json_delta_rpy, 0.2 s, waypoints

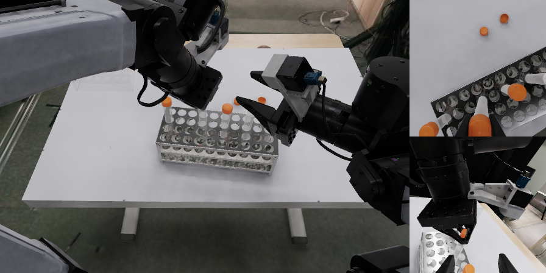R 267 -57 229, 58 81 -10, 76 -51 40, 44. L 321 23 162, 43 -25 -87, -55 -84 -3, 20. Camera -56 14 549, 59 0 -81, 0 -100 0

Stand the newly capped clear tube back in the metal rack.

{"right": {"position": {"x": 0.8, "y": 0.9, "z": 0.6}, "rotation": {"roll": -0.2, "pitch": 0.2, "yaw": -0.4}}, "left": {"position": {"x": 1.9, "y": -1.7, "z": -5.3}, "rotation": {"roll": -1.7, "pitch": -0.8, "yaw": -0.2}, "grip": 0.08}}
